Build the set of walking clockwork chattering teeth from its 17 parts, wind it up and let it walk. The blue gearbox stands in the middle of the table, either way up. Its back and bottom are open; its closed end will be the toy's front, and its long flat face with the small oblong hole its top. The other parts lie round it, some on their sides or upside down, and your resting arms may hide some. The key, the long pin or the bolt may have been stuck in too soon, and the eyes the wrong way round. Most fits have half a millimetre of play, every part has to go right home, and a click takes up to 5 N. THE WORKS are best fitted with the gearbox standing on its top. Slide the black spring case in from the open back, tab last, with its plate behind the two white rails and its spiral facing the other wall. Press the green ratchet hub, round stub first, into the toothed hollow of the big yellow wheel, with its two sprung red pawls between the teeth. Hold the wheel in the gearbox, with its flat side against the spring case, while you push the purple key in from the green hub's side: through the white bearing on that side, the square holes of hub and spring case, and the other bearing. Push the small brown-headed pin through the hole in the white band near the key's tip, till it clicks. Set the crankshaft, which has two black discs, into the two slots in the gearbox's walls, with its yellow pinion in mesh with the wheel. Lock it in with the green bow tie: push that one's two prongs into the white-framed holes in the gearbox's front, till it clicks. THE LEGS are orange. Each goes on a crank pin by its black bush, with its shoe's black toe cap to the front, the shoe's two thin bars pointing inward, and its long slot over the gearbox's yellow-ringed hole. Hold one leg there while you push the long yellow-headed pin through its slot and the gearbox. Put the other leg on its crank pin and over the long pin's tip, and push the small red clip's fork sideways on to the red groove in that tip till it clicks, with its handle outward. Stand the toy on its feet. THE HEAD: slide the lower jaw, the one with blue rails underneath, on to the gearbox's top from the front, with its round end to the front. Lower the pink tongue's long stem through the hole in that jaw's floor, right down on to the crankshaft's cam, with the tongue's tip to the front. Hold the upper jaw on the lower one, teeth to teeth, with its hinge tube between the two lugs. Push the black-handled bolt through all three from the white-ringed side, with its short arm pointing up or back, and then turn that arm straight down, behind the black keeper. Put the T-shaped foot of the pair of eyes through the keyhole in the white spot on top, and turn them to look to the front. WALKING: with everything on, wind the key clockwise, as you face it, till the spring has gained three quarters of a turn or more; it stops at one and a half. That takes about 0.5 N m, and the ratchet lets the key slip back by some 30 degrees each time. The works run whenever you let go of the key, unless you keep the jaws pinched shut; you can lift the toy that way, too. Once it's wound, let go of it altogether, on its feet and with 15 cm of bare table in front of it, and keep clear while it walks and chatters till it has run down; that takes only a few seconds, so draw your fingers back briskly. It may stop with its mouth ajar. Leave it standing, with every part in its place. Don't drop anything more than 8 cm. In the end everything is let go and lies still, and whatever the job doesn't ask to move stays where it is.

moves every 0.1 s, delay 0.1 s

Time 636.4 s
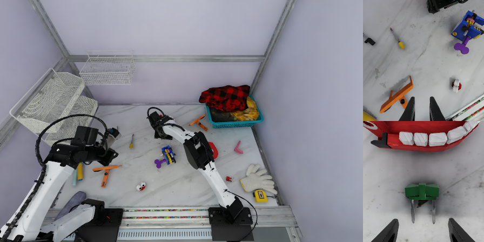C552 R474723388495594533600507494064 L425672333526587543586499449018

R497505506
R497500506500498503500
R498500505
R498500505
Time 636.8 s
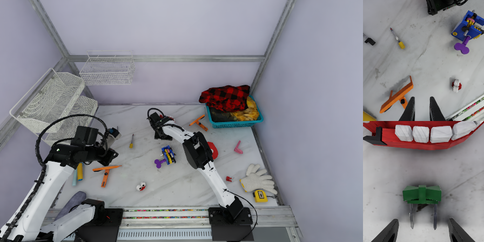C552 R473725389495594533600507495064 L425673333526587543586499449018

R499500503
R499500503
R499500503
R499500502
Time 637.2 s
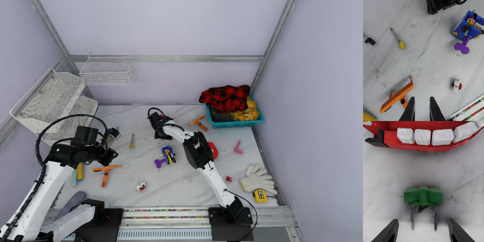C552 R473724389494594533600508495064 L425673333526587543586500449018

R499500501
hold
hold
R499500500500500500460
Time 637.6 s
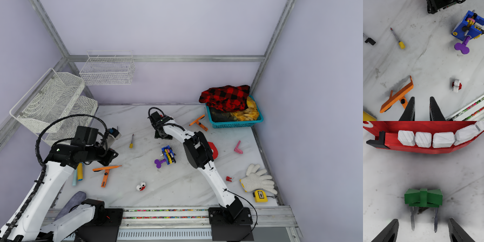C552 R473724389493594532600509496064 L425673333526587543586500449018

R499500500500501500460
R499500500500501500460
R500499500500501500468
R501499500500501499468
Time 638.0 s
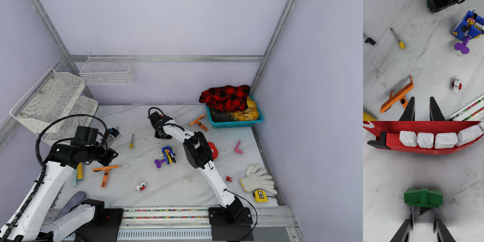C552 R473725390493594532600509496033 L425673333526587543586500449018

R501499500500501499468
hold
R502500499
R503500499
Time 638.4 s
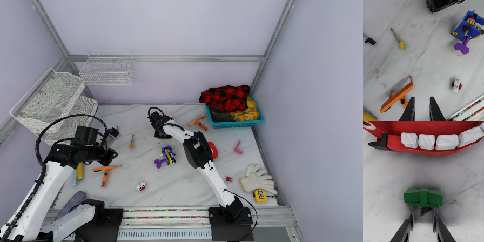C552 R473725390493594532600509496033 L425673333526587543586500449018

R502499500
R502499499
R502500499
hold
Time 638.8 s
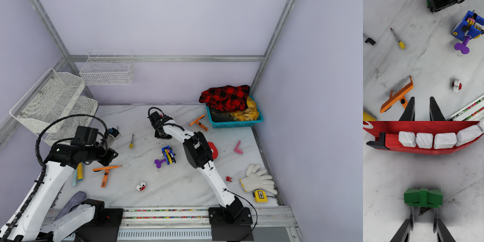C552 R473725390493594532600509495033 L425673333526587543586500449018

hold
hold
hold
hold
